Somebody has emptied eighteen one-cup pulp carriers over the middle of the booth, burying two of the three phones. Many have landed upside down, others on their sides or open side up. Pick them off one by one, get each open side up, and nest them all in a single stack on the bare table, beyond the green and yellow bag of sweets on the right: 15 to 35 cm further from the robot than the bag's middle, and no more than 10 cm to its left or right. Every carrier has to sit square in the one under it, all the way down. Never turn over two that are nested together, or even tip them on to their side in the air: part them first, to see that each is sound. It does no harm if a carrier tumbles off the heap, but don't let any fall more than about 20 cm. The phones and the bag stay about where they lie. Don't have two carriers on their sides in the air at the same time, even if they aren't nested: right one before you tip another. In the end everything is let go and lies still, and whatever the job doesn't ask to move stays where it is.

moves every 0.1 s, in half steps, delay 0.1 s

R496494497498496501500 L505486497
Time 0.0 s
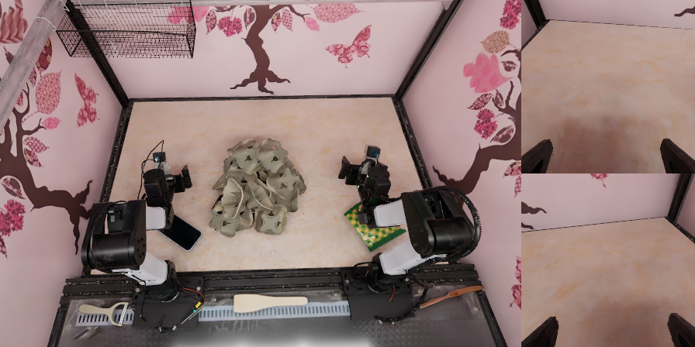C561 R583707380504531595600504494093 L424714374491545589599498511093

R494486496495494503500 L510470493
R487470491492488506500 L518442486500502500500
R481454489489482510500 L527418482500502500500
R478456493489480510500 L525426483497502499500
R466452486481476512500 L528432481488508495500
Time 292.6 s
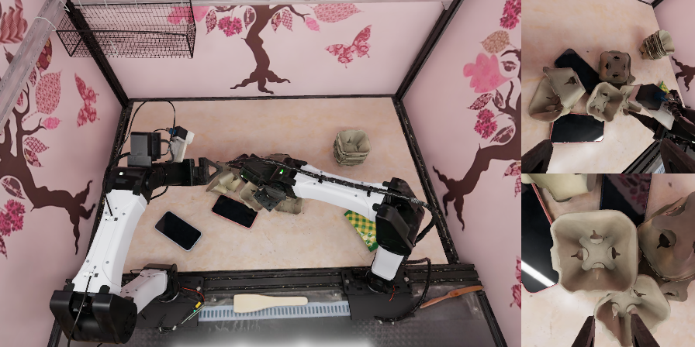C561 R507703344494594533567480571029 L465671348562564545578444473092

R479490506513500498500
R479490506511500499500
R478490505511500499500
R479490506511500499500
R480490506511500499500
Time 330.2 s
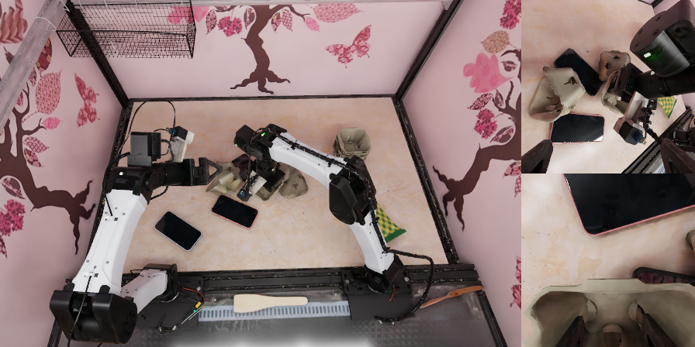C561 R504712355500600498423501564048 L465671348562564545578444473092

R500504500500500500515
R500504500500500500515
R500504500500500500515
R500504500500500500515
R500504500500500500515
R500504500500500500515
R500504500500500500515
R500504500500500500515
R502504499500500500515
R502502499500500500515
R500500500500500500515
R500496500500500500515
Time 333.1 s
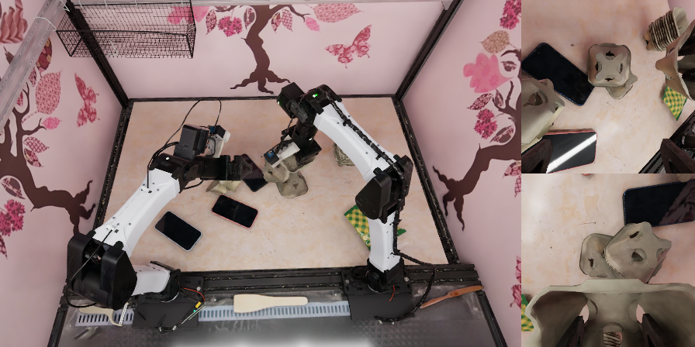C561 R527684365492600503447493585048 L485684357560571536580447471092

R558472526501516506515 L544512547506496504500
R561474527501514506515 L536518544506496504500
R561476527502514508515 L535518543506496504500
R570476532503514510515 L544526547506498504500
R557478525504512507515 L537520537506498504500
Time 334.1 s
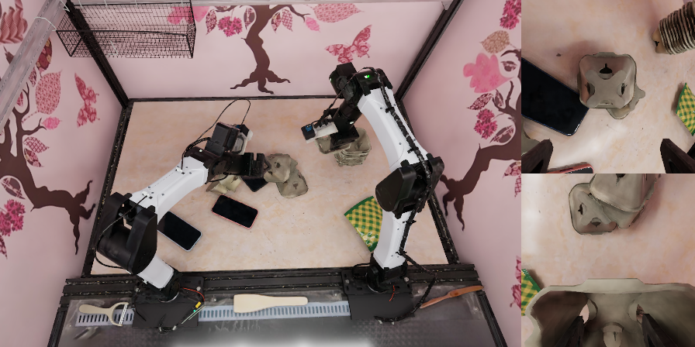C561 R554678377486599507471490595048 L498696365557575534582451469092

R559498533504512507515 L506494517506496499500
R569500539505514509515 L504494516504496500500
R558500535504512507515 L503496514
R558506540504512507515 L502496513
R558514542504510507515 L502496513
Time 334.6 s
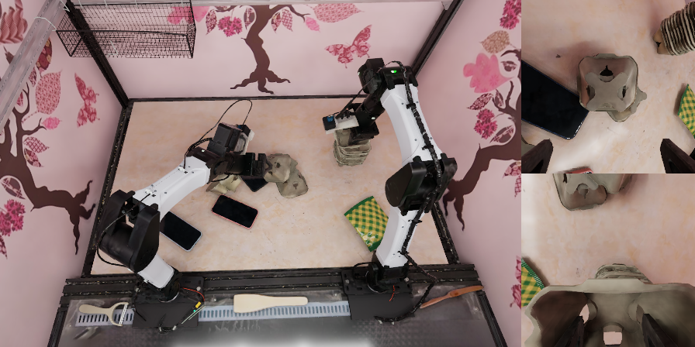C561 R568677381485598510483488598048 L499696366557574535582452469092

R567524547502512508515 L502496508
R558528542498508505515 L503496505
R553532542500504504515
R545532540500500504515
R541530535500498504515
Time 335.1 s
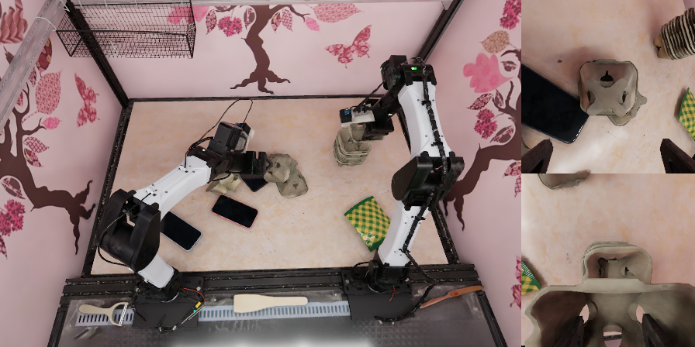C561 R580679386483598513491486599048 L499696367557574537582452469092

R541530535499498503515
R539528532499498503515
R527526527497498504515
R522526520497498504515
R520526517496498502515
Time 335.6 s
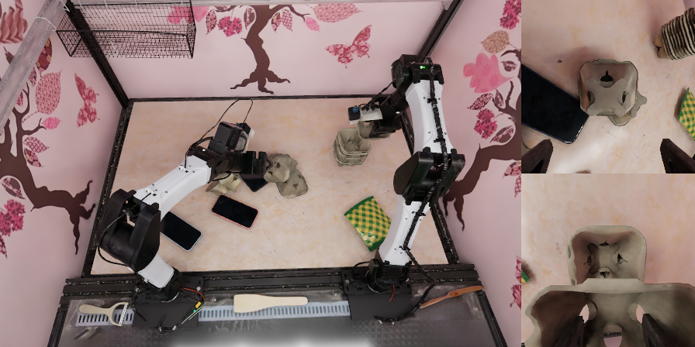C561 R586681390483597514492484598048 L499696367557574537582452469092

R519528515495498503515
R520528517495498503515
R521530519495498503515
R519528515495498503515
R514526511495498503515
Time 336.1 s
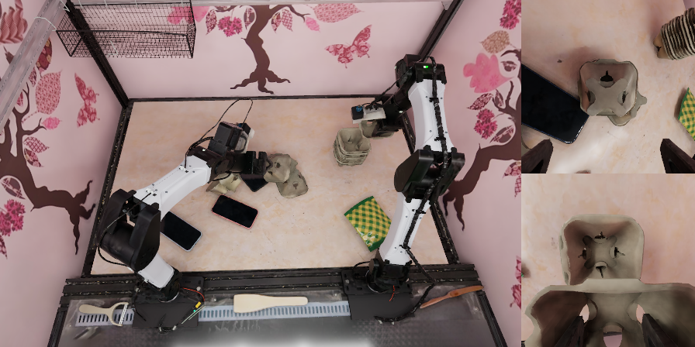C561 R589682392483597514492484598048 L499696367557574537582452469092

R508522507495498503515
R505522506495498503515
R505522506495498503515
R504522507496498505515
R505520506495500503515
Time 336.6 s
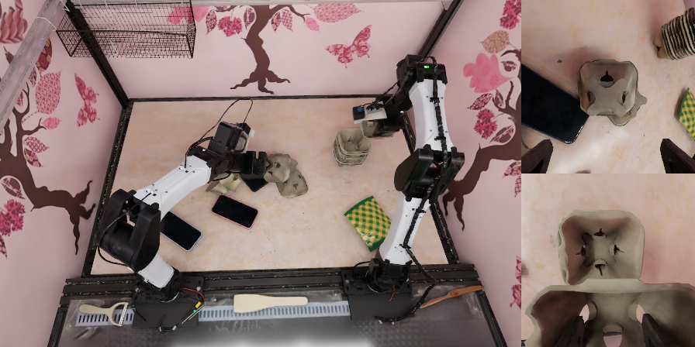C561 R590683392482597514491485598048 L499696367557574537582452469092

R505512504496500502515
R501502502500500500515
R499498498501500502515
R499496498500500500515
R499496498500500500515
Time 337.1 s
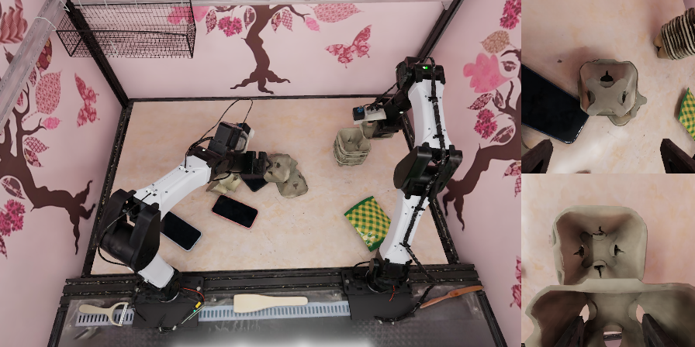C561 R591685393481597512491486599048 L499696367557574537582452469092

R499496498500500500515
R500496500502500499515
R500496500502500499515
R500498500502500499515
R498498501500506500515 L507506505
R497498499500510500515 L514510511
R493500499499524503515 L531530520
R491500500499536503515 L545546531
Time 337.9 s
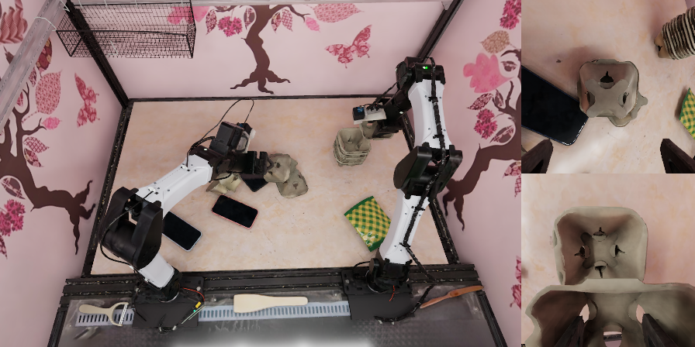C561 R591686393481598511493487599049 L500697368556575536582452469092

R488498499499546503515 L549554535
R486488503501552502515 L547554539
R484486504503554501515 L539538536507496496500
R485488505503558501515 L532524536509496495500
R488492504500560500515 L523510528509496495500
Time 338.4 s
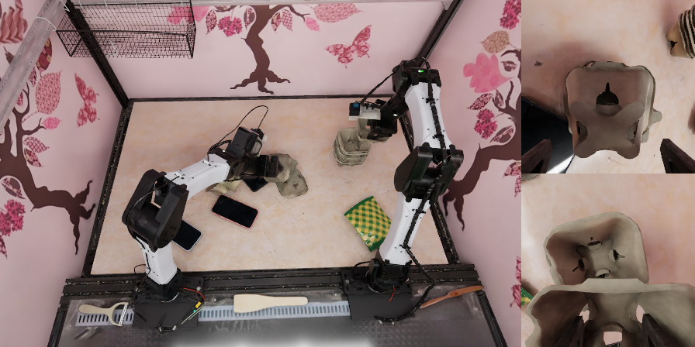C561 R588688392481597512520492598049 L509710372556576533583452470092

R491492505500562500515 L516504523507496496500
R492492506500562500515 L508500516505498497495
R493494504500564500515 L504498512505498497495
R493492504502564499515 L502498508504498498494
R491492505502564499515 L501498506504498498494
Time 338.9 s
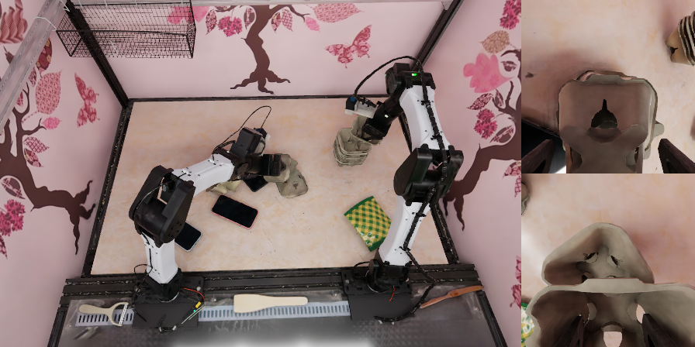C561 R585689392483598513552498585049 L511712375557574535582452469088

R492490506502564499515 L500500504502498499494
R492490506502564499515 L500500504502498499494
R494492505502564499515 L499502503500498500494
R493492504502564499515 L498502501500498500494
R494490505502564499515 L498502501501498502494
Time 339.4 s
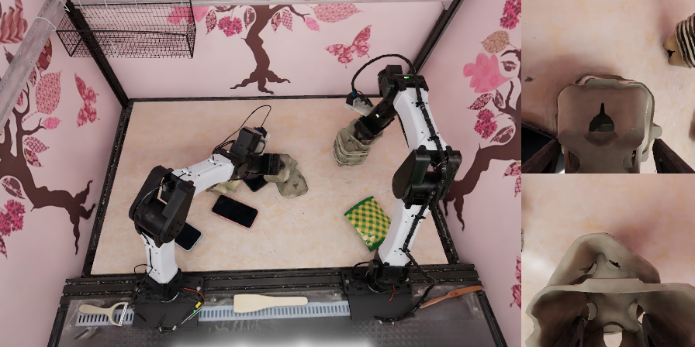C561 R583690391487598514579502561049 L512711375558574536582451469078

R492490506504562498515 L497504499501500502494
R494490505504562498515 L497504499500500500494
R494492505504560498515 L499504498498500501494
R494494505504558498515 L498504496498500501494
R495496507504554498515 L498504496498500501494
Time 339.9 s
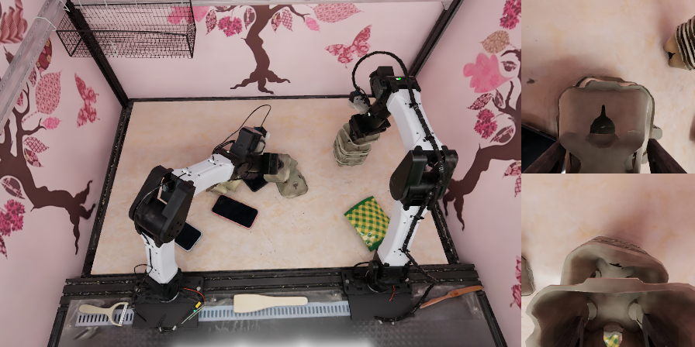C561 R580691391491599514595504531049 L511711376557573537582452469067

R496512506505542497515 L498504496498500501494
R501524506507530496515 L498504496498500501494
R504530507506520495515 L498504496498500501494
R505520513511514495515 L498504496498500501494
R503508519513508495515 L498504496498500501495
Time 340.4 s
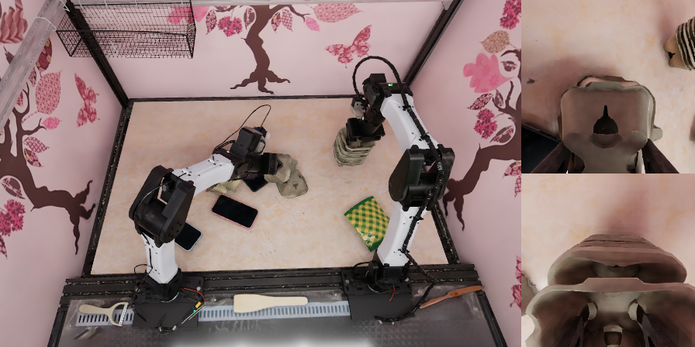C561 R579697390493599511599506511049 L511711376557573537582452469060

R503508514512506494515 L498504496498500501495
R502504513511504495515 L498504496498500501507
R503504510511502495515 L498504496
R503498510511502495515 L498504496
R502500508511502495515 L498504496
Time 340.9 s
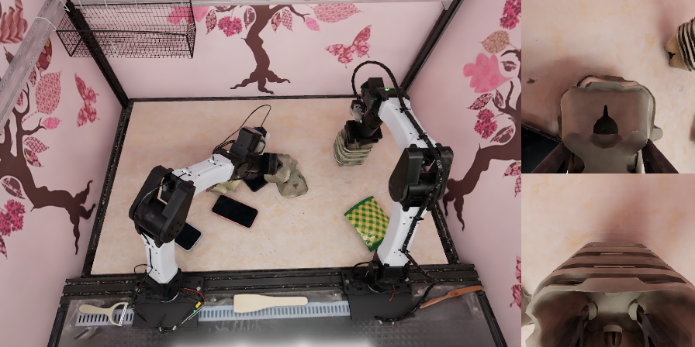C561 R579701391494599513599505509049 L511711376557573537582452469059

R503504505508502494515 L498504496
R502502504506502495515 L498504496
R503500501504502495515 L498504496
R502498499504502494515 L498502496
R502498499504502494515 L498504496
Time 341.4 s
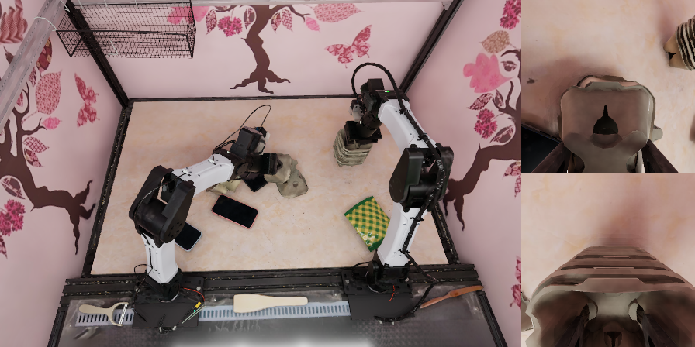C561 R579702392494599515599505509049 L511711376557573537582452469059

R502498499504502494515 L498504496
R502498499504502494515 L498504496
R502498499503502496495 L498502496
R502498499503502496495 L498504496
R502498499501500497494 L498502496
R501494502502500499494 L498502496
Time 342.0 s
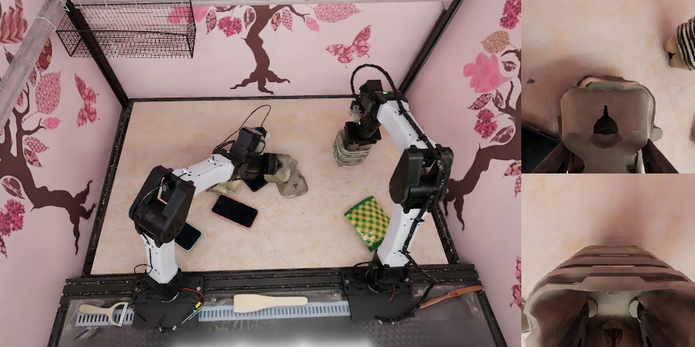C561 R579703391496599516600503508045 L511711376557573537582452469059

R500492504503500501494
R500492504503500501494 L498502496
R500500500500500500500 L500500500
hold
hold
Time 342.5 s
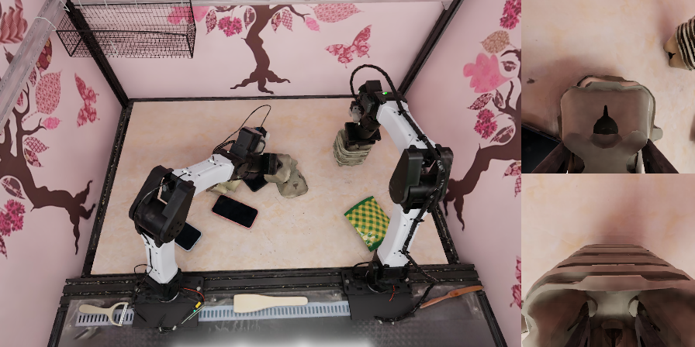C561 R579703391496599516600503508037 L511711376557573537582452469059

hold
R500484500 L497490499
R500466500 L494480496
R497434499503504505500 L486456494
R494408501506506508500 L475430490
R489412492512514519500 L476406488498500492500
R483422484515520529500 L480382497500500482500
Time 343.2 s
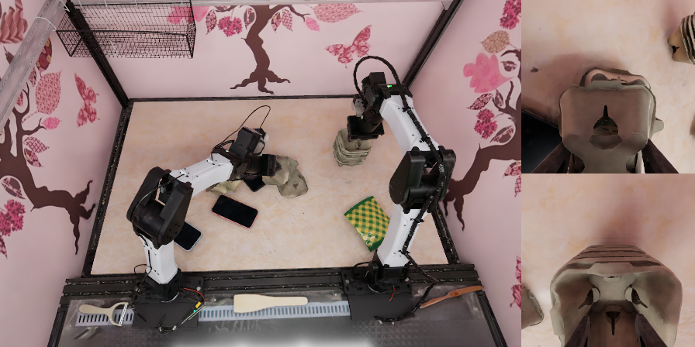C561 R579694392496598519600503506037 L509711373555577533583453472059

R474440475516526539500 L496362509501498466500
R468456476516528545500 L508356512495496455500
R461470482517528550500 L515366503492496448500
R454472490518526554500 L519378497487496444500
R447468493521524554500 L519390493486496442500
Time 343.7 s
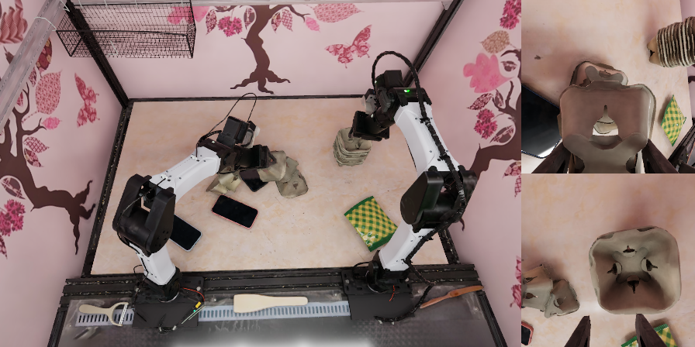C561 R574682385480593530597523492037 L506698371564572527577438482059

R444466492522524556500 L517398489487496439500
R439464491521520559495 L518408486487496439500
R435464491520518562495 L518412486489498438500
R429466489517514563494 L520410490491498437500
R427466485515512564495 L518410491494496436500
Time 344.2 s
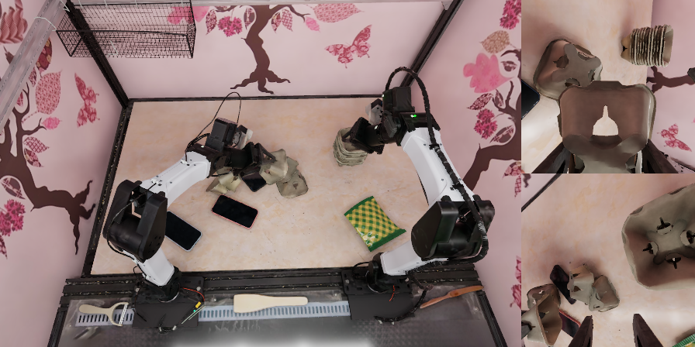C561 R566678377459581543583552481032 L507693366580557519558418503059

R421466482515506564500 L518410491496496435500
R418466479513502565500 L516408492496496435500
R415466478511498566500 L515404495498496434500
R417466477510496567500 L513402495500496435500
R418468475509492565500 L512404494504496437500
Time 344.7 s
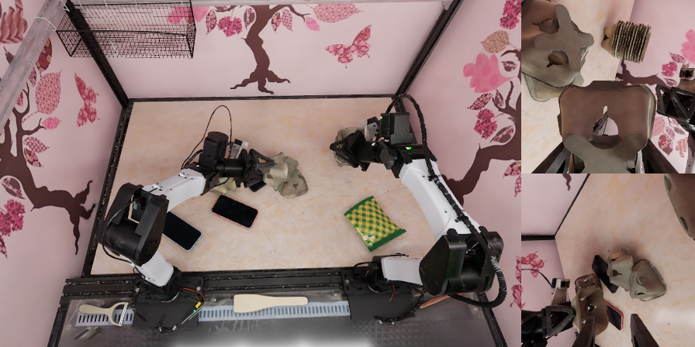C561 R553677368438561549558578477028 L508693361592535518531408525059

R419466474506488564500 L511410495505496439500
R422466475505484563500 L509430500509498448500
R424466474505480563500 L509456500509500457500
R430470473503476559500 L506458504516502469500
R434472473502472557500 L505448504519502477500
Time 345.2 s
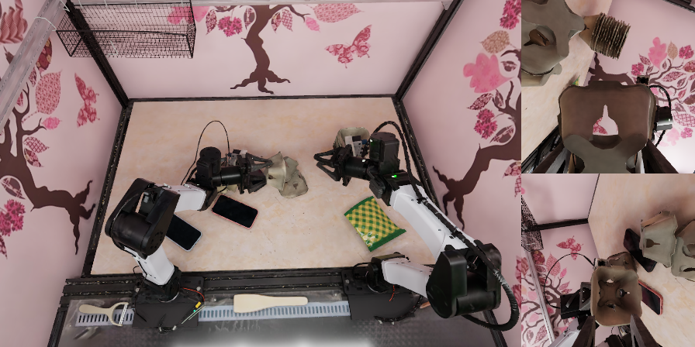C561 R540679360418538544529592473028 L508692359596515522505407537059

R454464485507476544500 L505436504527504482500
R462478488506474538500 L504442503526504485500
R468490490506474533500 L504452503523504488500
R470504486502472530500 L502456504520504490500
R475508486503476523500 L502464504519502493500
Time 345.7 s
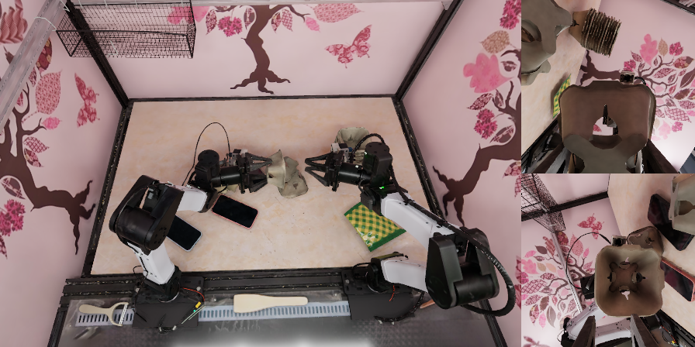C561 R532679356407518533508595471028 L509689359597508522500406535059

R484498490509482518500 L502470504515502495500
R487496493514486513500 L502476504513500495500
R490502494512488510500 L503480505510500497500
R491510496508488507500 L502486504506500499500
R493514495508488507500 L502492504
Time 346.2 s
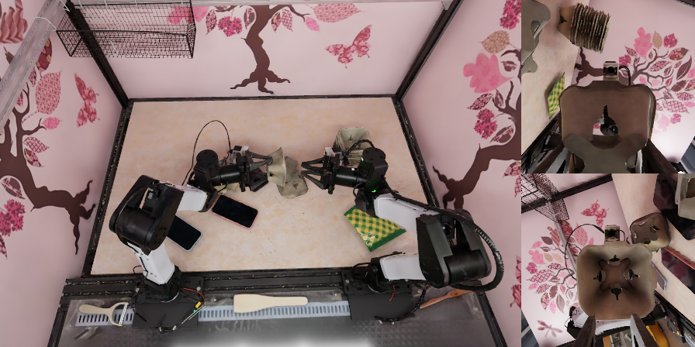C561 R530681355404510526502595470028 L509686359598504521498404529059

R493514495507490505500
R495510494507492505500
R495502496508494503500
R495500496508494503500
R496502497507494501500
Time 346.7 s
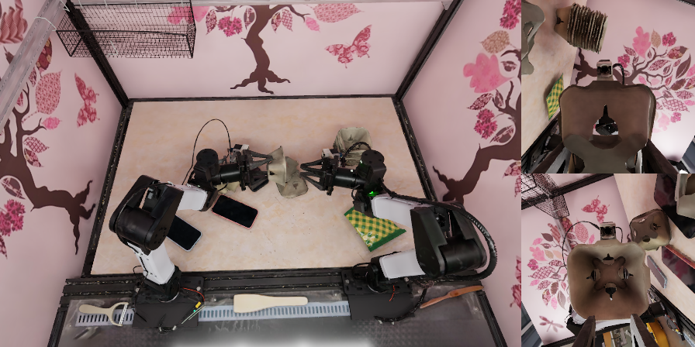C561 R530683355403508525501595470028 L509685359598503521498404527059

R496504497505494502500
R496504497505494502500
R497502499
hold
L498496501
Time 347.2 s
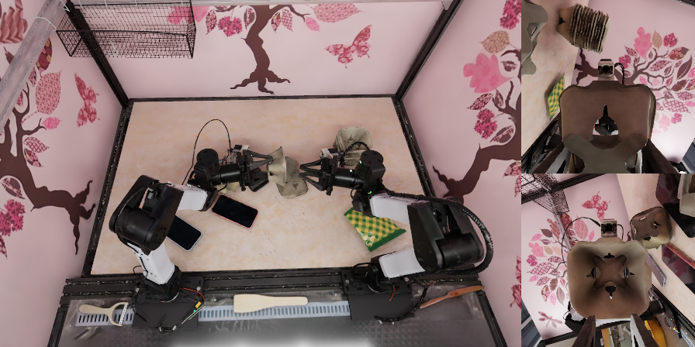C561 R529683354403507522500596472028 L509686359598504521498404528059

hold
hold
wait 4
R485496505500498500500
R469490509500494504500
R441490517501492506500
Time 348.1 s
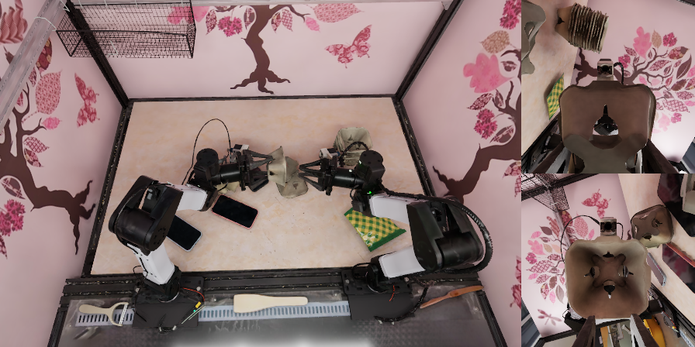C561 R528684354402507520501596472028 L509685359598504521498404528059

R425484529505492509500
R438478532509498509500
R447476532508504507500
R453476531508508507500
R459480530507508505500
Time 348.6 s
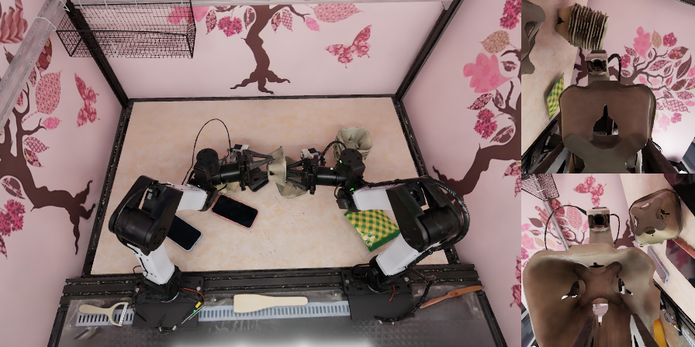C561 R515686354401505512502596471028 L509685359598504521498404528059

R472486528505508504500
R489484526505510504516
R494480523505508504516
R495484521504508503509
R496490518498508501500 L502496499
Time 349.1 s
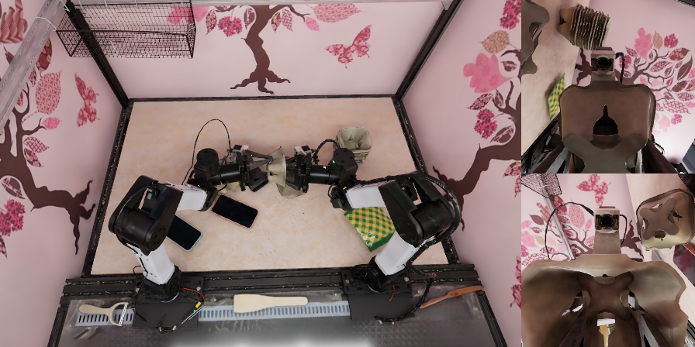C561 R511685356401503512500597474043 L509686359598505521498404529059

R496490518498506501500 L502496499
R496492518498506501500 L502496499
R497492515
R498496510
R500498504500502500519
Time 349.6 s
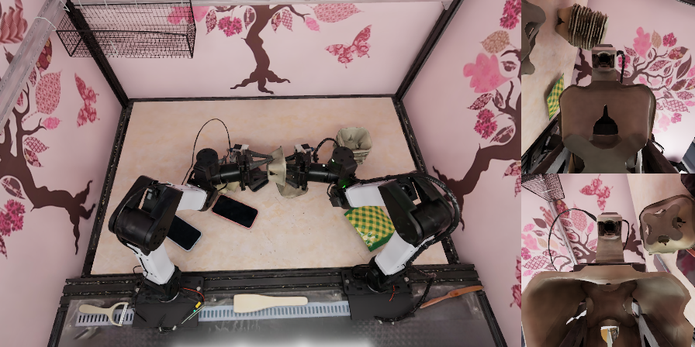C561 R511684358401503514499597474043 L509685359598504521498404528059

R501500502500500500519
R502500499500500500510
R502502499500500500508
R502502499500500500508
R502502499500500500508
R502502499500500500508 L498500501499500498535
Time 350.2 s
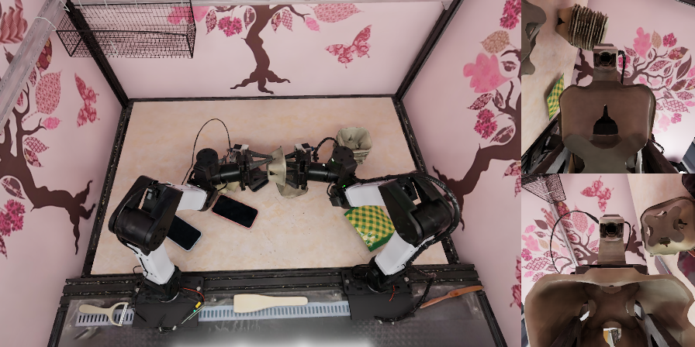C561 R511684358401503515499597474053 L509685359598504521498404528059

R502502499500500500508 L498500501499500498535
R509502500499500498508 L485500497500500500520
R518500500501500497508 L472504494
R526498502503498492508 L456502493502498508500
R532490502506498486508 L446500492505494513500
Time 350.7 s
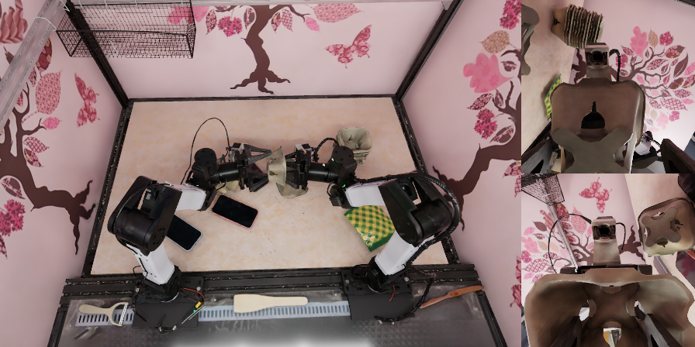C561 R511685359401504516500596472053 L508683360598502522497403526092

R530478498510494479508 L462500497511492526500
R525466496513492478508 L481506503515492535500
R525470496513490473508 L497520515516492544500
R529484494509490469508 L501528529517490550500
R537494493505488466508 L503538532515492555500
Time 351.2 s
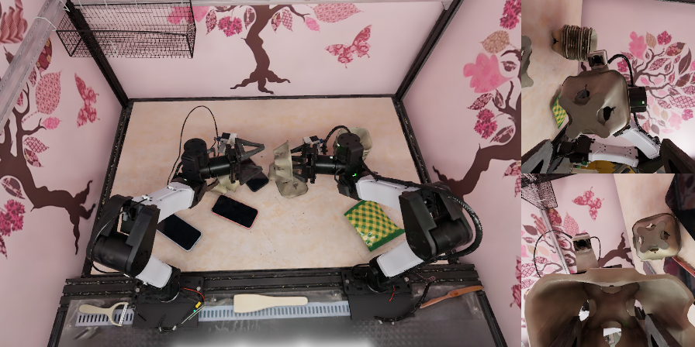C561 R517681362403516517512596477053 L502676362595510528508401510092

R540494491505488466508 L503546528514496558500
R548494489504488464508 L499554525512500559500
R552492487506488463508 L497558524512504559500
R563488491507488461508 L498570523510508560500
R572490495507488456508 L498582523507510562500
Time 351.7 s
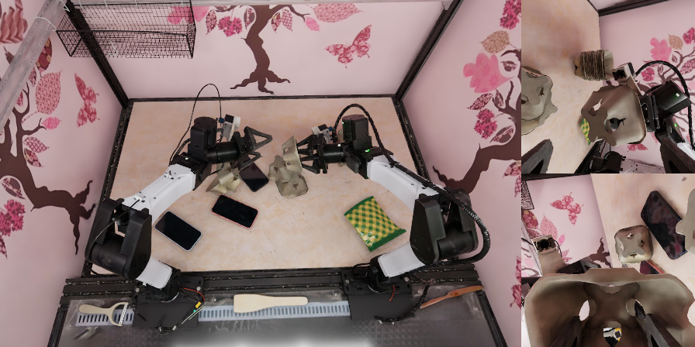C561 R524679365408536515533593482053 L504673370589531534535407494092

R582498498506488450508 L497592517505514563500
R589512497501488445508 L496592513505516563500
R568522483497490459508 L491578505499514547500
R570522482496488457508 L489578501499516546500
R576516486498488456508 L488578499499520546500
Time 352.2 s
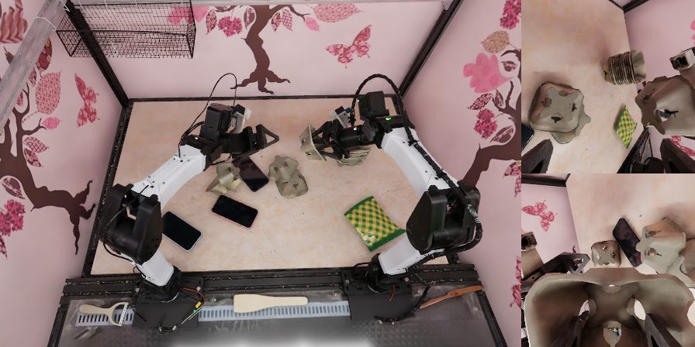C561 R538675370421558516558581490053 L506680375579552533559422481092

R565506496500490464508 L493570499498518539500
R575506498501492462508 L494574496499520541500
R579508496499490458508 L493580495498524544500
R565506496500492464508 L493572495497520538500
R573508498500492460508 L492578493496524540500
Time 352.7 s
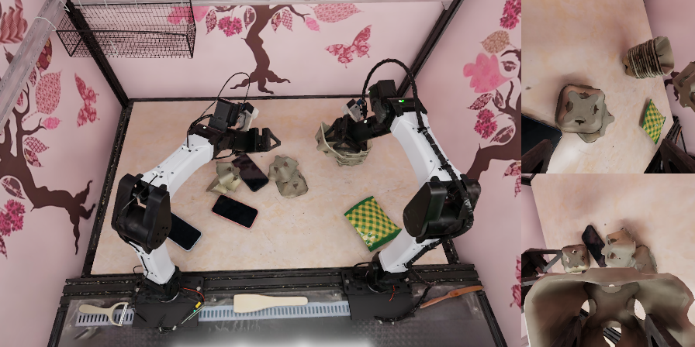C561 R551675374437575517576565495053 L506686379570565529571437470092

R580512498500492455508 L487584488495526543500
R562508498500492464508 L489572488493522535500
R569512499500492460508 L487568484493518530500
R568514497499492458508 L485562479491514527500
R558510500498494465508 L489552483490512521500
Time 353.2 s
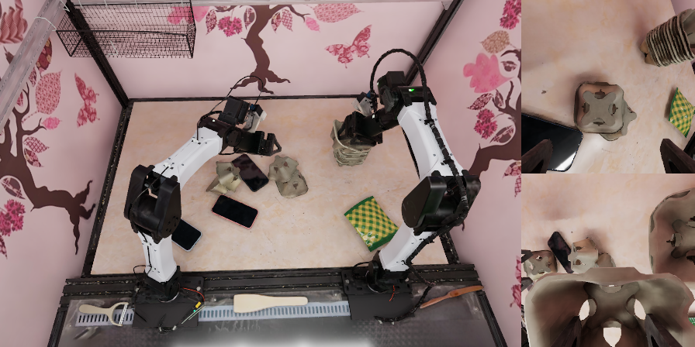C561 R564676377456588519589545500053 L506692380562575525577450459092

R556512500500494464508 L490546485490508516500
R552514496500496464508 L490544485488506513500
R548512498501496466508 L491540482488504511500
R537508497500496473508 L491540482486504512500
R530508498499496476508 L491540482485504510500
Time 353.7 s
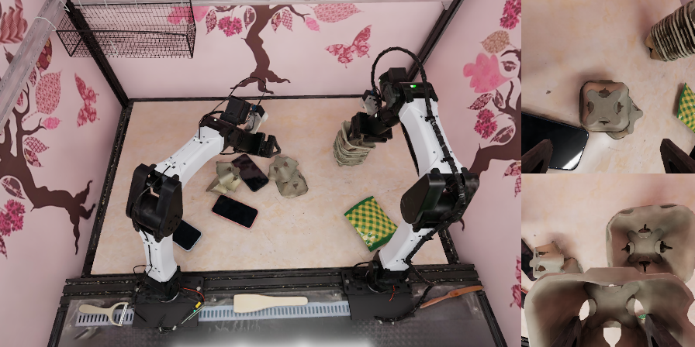C561 R573679379476595521597524503053 L506694380559577524577454456092

R527508500500496478508 L493536486487502509500
R525508501502496477508 L496524488492502506500
R521508501503496479508 L497508495
R515508499502496481508
R514510497501496479508
